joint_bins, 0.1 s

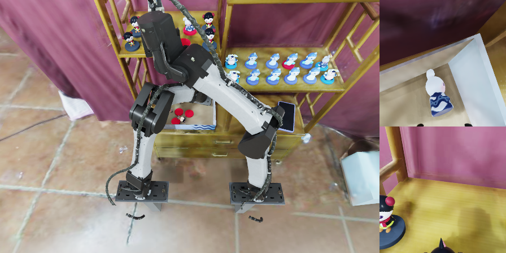R joints 59 108 133 -39 46 9, 352 126 490, 96 21 -17, 22 -98 2, 23. L joints -30 119 80 -14 2 -12, 448 -37 57, 50 -33 -80, -36 -92 15, 31. Camera -196 17 839, 52 3 -85, 2 -100 -2

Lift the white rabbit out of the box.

128 128 128 128 128 128 54 128 130 129 129 127 128 82
